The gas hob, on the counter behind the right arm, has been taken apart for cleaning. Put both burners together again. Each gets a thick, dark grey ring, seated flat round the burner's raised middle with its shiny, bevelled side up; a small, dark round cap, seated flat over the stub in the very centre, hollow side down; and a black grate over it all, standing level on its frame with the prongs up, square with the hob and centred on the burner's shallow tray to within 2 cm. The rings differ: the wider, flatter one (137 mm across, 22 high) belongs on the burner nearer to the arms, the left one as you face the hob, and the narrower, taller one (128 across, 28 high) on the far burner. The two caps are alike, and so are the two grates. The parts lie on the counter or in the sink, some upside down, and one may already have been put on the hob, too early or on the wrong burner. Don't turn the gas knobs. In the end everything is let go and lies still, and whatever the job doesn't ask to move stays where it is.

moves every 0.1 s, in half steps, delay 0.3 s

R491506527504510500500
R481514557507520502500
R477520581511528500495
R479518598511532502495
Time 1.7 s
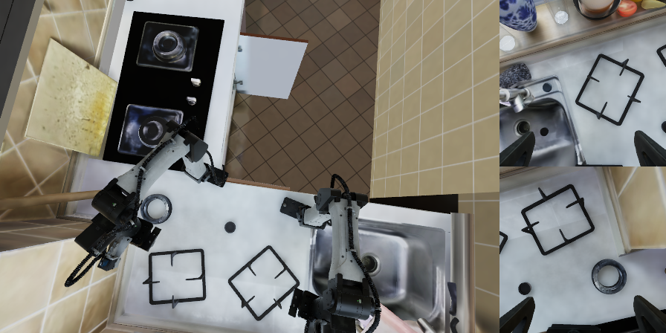C581 R411693222484590460407501538095 L540691171481587454409502541094

R485514602512532504494
R493518605515532501500
R496524607519534499495
R498528608520534497500
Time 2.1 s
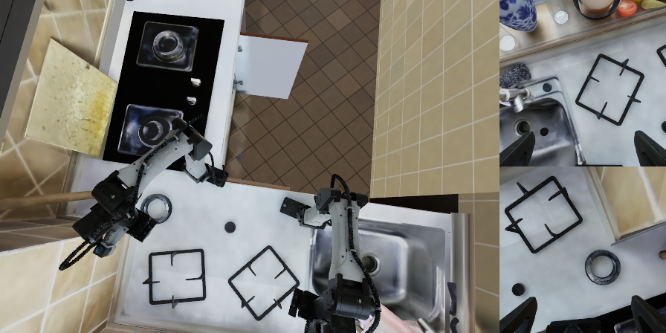C581 R407696231479591465413500550089 L540691171481587454409502541094

R498530608520534497500
R501528609520532497500
R502526606519532495494
R503526604519530495494
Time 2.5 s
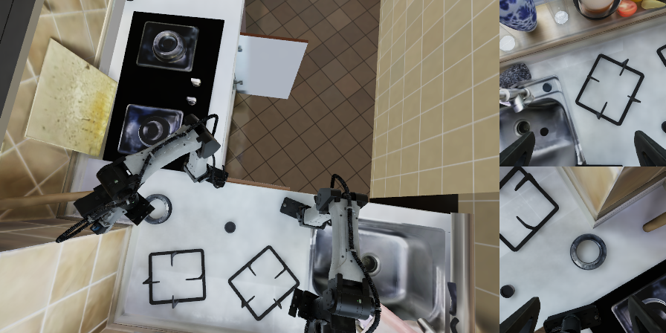C581 R403699246474593475425496566084 L540691171481587454409502541094

R505526603519530493494
R507526602519528493500
R509524602516526492500
R510522599516526492500
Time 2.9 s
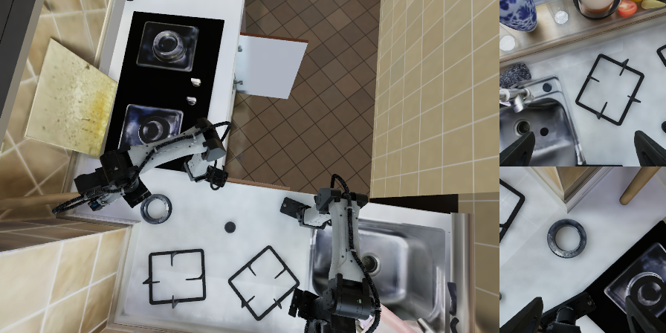C581 R399703261471595487439492579078 L540691171481587454409502541094

R511522596514524491495
R511520592514524491495
R509520591512524491494
R506522590511522489500
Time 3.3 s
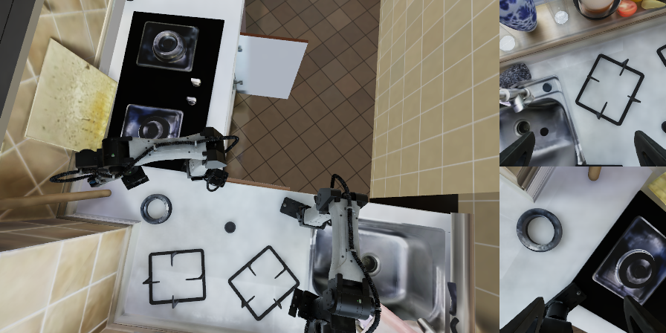C581 R397707278472596498455489589075 L540691171481587454409502541094

R503522591509522490500
R498522591509522490500
R498520591508522493495
R498520591509524495495
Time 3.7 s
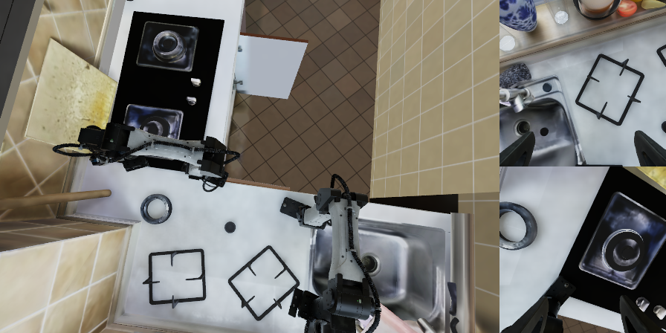C581 R398709293476597506471487595068 L540691171481587454409502541094

R497520593509524495495
R494518592509524495500
R494518592507524497500
R493514595508526499500
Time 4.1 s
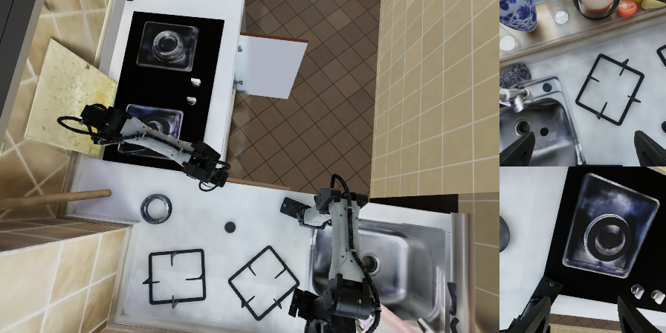C581 R397712306481598511484486598064 L540691171481587454409502541094

R491510595511526500494
R488506599511526500494
R485502600513526501495
R485500602513528501500
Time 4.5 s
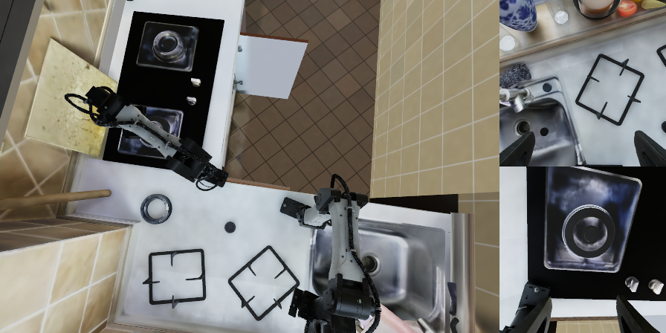C581 R397717322487598514501485599061 L540691171481587454409502541094

R487502601513528501500
R488502603513530501500
R488504603514534503494
R488504603514534503495
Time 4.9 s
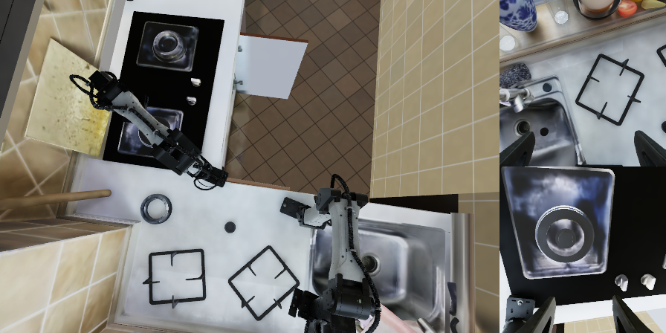C581 R395721337490598518513483598055 L540691171481587454409502541094

R490504604512536504495
R493504605511536502500
R495506605513538501500
R494508603513538501500
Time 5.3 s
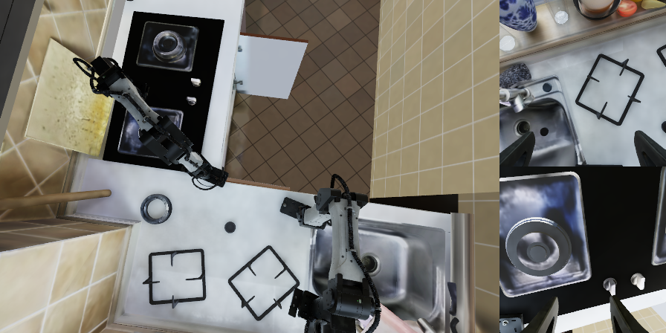C581 R394724351493597522527480594049 L540691171481587454409502541094

R496508602513538501500
R497508604513538501500
R499508605513538501500
R500510603513538501500
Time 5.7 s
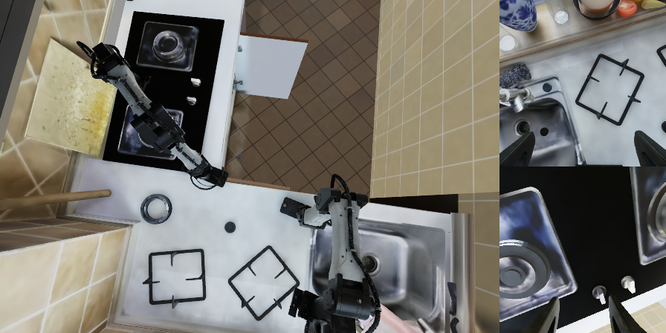C581 R392727366497596526541477588048 L540691171481587454409502541094

R500510603514536503500
R502512600514536503500
R502512602514536503500
R500512603516536502500
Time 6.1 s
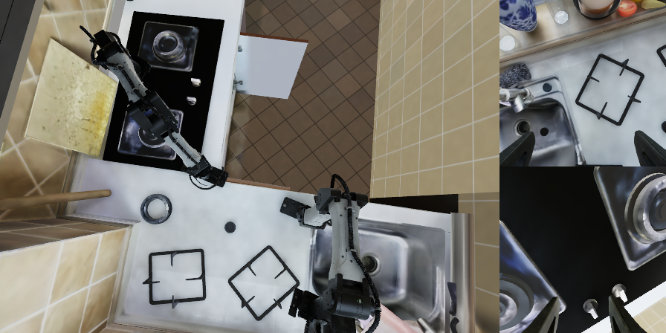C581 R391730381501595530555474580048 L540691171481587454409502541094

R502514602516536502500
R505516597516536502500
R508518595517536504500
R510520595517536504500
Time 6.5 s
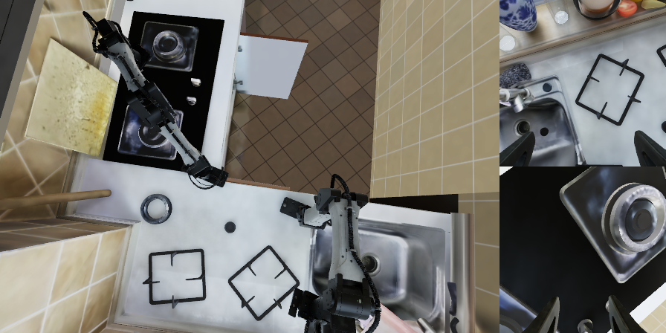C581 R389733396503593536566472569048 L540691171481587454409502541094

R512524594517534506500
R511526592520534507500
R512530587523532509500
R509528591526530512500
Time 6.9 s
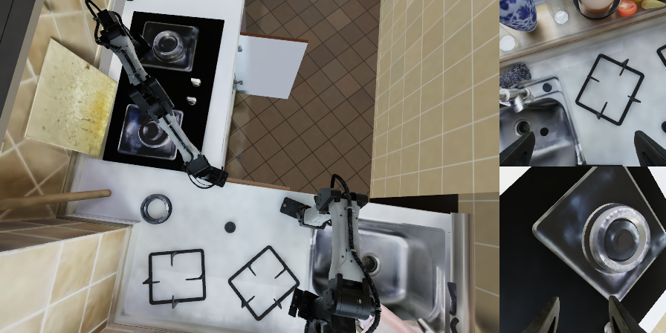C581 R388735410504591542575470558048 L540691171481587454409502541094

R506516573523524509500
R502508572526520512500
R500502568528518513500
R498502567528516513500
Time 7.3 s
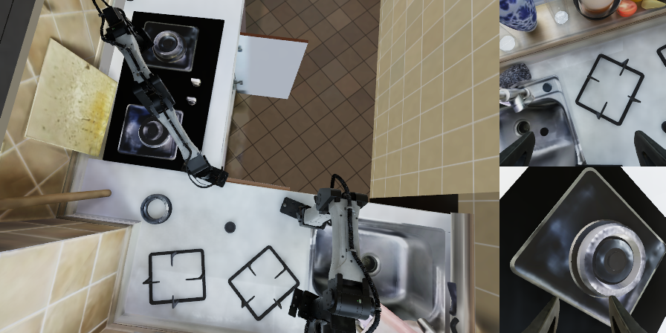C581 R388741423505587549584469545048 L540691171481587454409502541094

R501510559525516510500
R507520547520514507500
R509534535514512503500
R510536526510510503500
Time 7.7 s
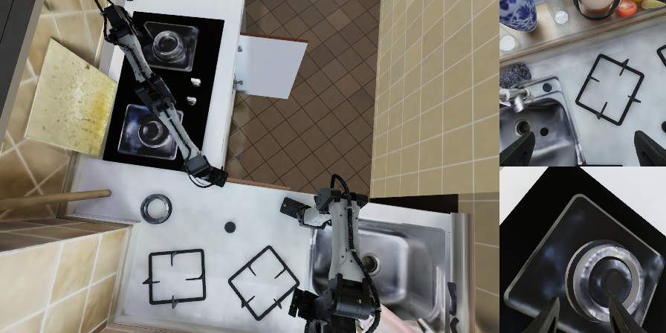C581 R386741430503582557587470538048 L540691171481587454409502541094

R509510529515510505500
R510502531515510505500
R510502526515510505500
R511494528515510505500
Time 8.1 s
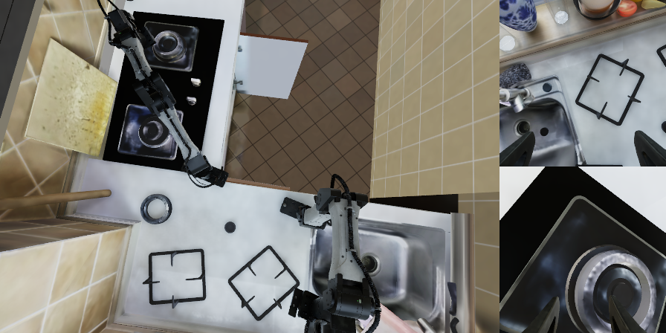C581 R386747433502580561589471536048 L540691171481587454409502541094

R513494523512510504500
R512482521512510504500
R514482520512510504500
R515484516510510503500
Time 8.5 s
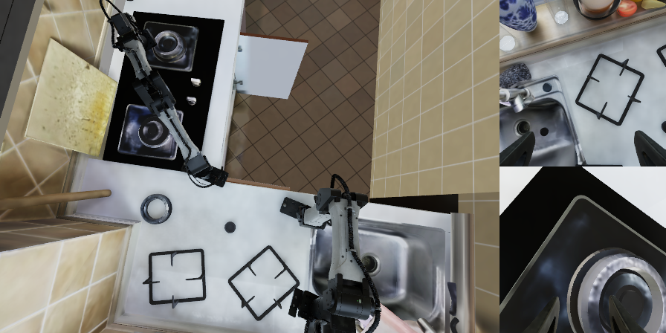C581 R385751434501578562589471535048 L540691171481587454409502541094

R516482515509508501500
R515476516509508501500
R514478514507508502500
R510482509505506502500
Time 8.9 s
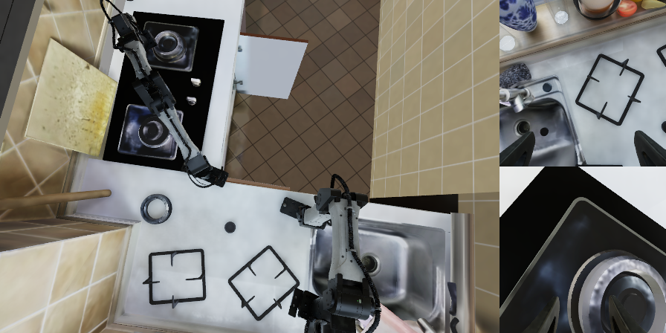C581 R385751435501578563589471534048 L540691171481587454409502541094

R504482505505504502500
R497484503
R496486501
R497488499
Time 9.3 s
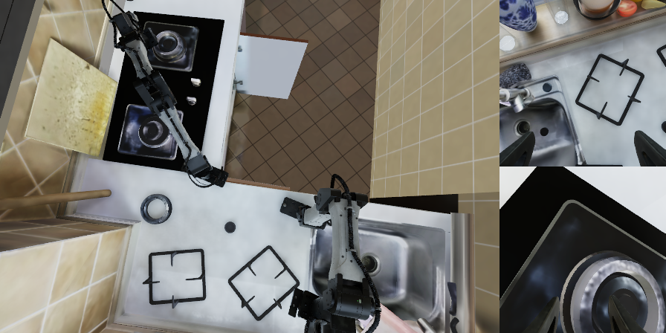C581 R387751436503576565591470530048 L540691171481587454409502541094

R495490498
R497490497
R497490499
R497492499
R497496499
hold
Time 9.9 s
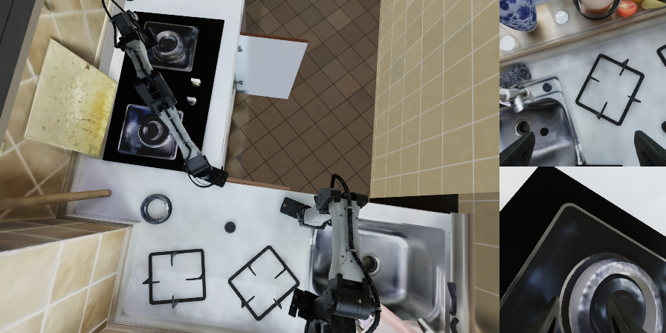C581 R387750437504575566591471529048 L540691171481587454409502541094

R497502497
hold
R502508495
R505514492
R507520489
R505518492
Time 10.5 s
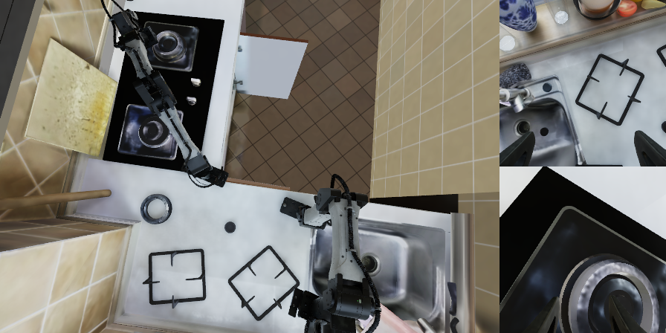C581 R387749437503575566591471529048 L540691171481587454409502541094

R501518497
R499516503
R497514508
R498516505
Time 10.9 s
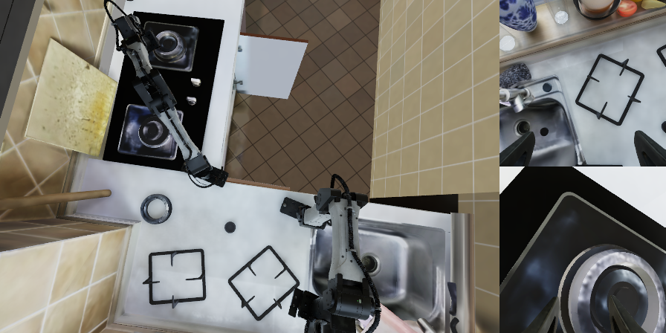C581 R389752434504576565591470529048 L540691171481587454409502541094

R498516505
R499522503
R499520503
R499518503
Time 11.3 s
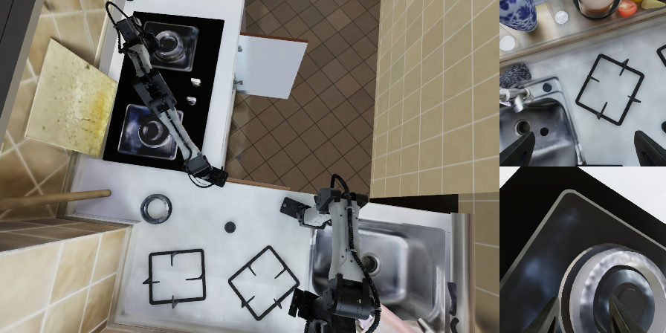C581 R389754434504575566591471529048 L540691171481587454409502541094

R499514503
R498514501
R500514500
R500516500
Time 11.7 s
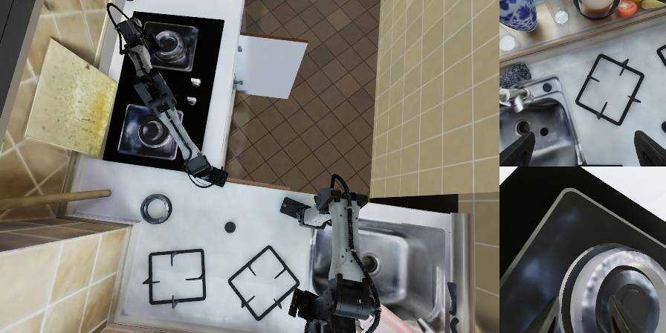C581 R389756435503575566591471529048 L540691171481587454409502541094

R500516500
R500516500
R501516497
R501514497
R501516497
R502512499
R500512500
R500512500
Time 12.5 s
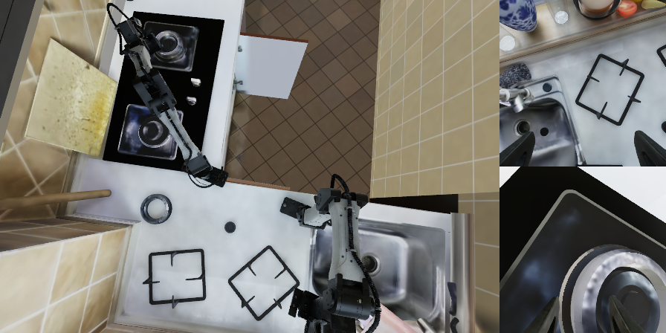C581 R388756435503574567591471528048 L540691171481587454409502541094

R499512498
R500510500
R500510500
R500510500
R500510500
R500510500
R500510500
R500508500
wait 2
R498494501
R498494501
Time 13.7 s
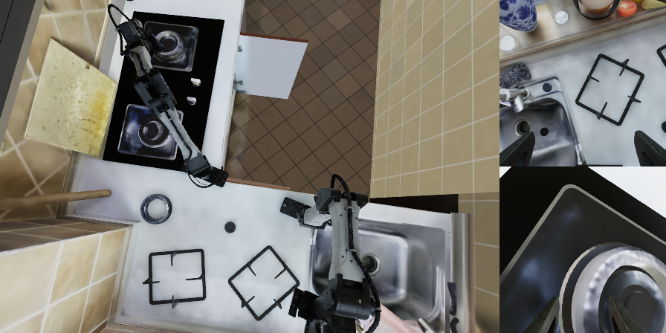C581 R389757435503575566591471529048 L540691171481587454409502541094

R500494500500498500460
R500494500500498500460
R498496501500498500474
R497498499500498500475
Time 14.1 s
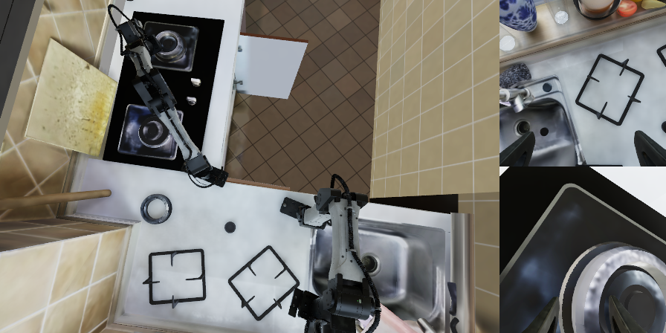C581 R389757435503575566591471529048 L540691171481587454409502541094

R497496499500498500475
R497496499500498500475
hold
hold
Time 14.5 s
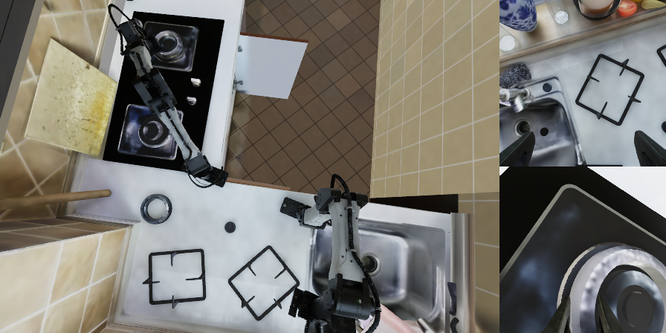C581 R389757435503575566591470529026 L540691171481587454409502541094

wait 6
R493484511508500503490
R487468522515500507490
R485456527519500510490
R484444530523500510490
R485434529523500510490
R485424529524502512490
R485416529526500512490
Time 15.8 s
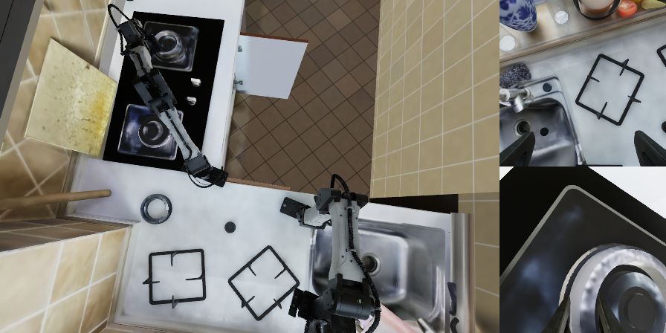C581 R388757435502575566591471530026 L540691171481587454409502541094

R487406528526500512490
R488398526526500512490
R489392521526500512490
R489392521526500512490
R489394521526500512490
R489394521526500512490
R489394521526500512490
R490394523526500512490
R490394523526500512490
R490396523526502512490
R490400525525502510490
R492414524523502509490
R495438521518502508490
